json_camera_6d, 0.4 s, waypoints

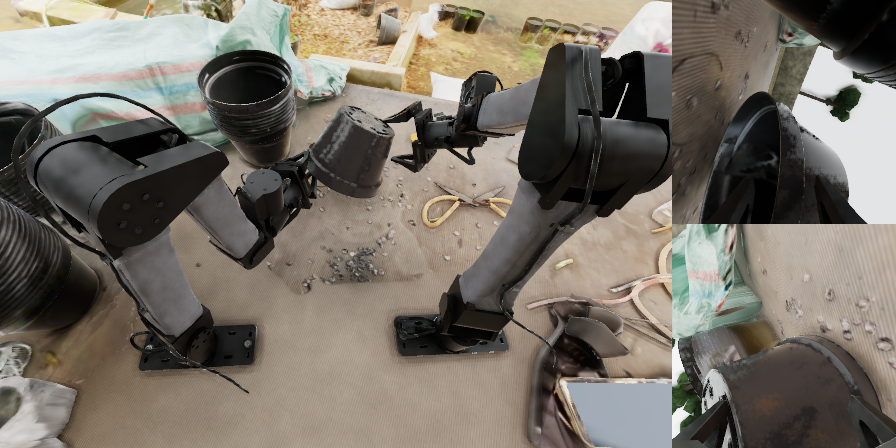R 135 -199 653, -77 -12 63, 31 80 52, 92. L -62 -133 617, 37 -72 59, -25 -68 -68, 45. Camera 555, 1 -52 -85
{"right": {"position": [0.135, -0.199, 0.653], "rotation": [0.563, -0.594, 0.575, 0.308, 0.796, 0.521], "gripper": 0.092}, "left": {"position": [-0.062, -0.133, 0.617], "rotation": [-0.894, -0.104, 0.435, -0.252, -0.685, -0.684], "gripper": 0.045}}

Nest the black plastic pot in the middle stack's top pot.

{"right": {"position": [0.143, -0.176, 0.671], "rotation": [0.603, -0.527, 0.599, 0.338, 0.849, 0.407], "gripper": 0.092}, "left": {"position": [-0.062, -0.133, 0.617], "rotation": [-0.894, -0.105, 0.436, -0.254, -0.683, -0.685], "gripper": 0.039}}
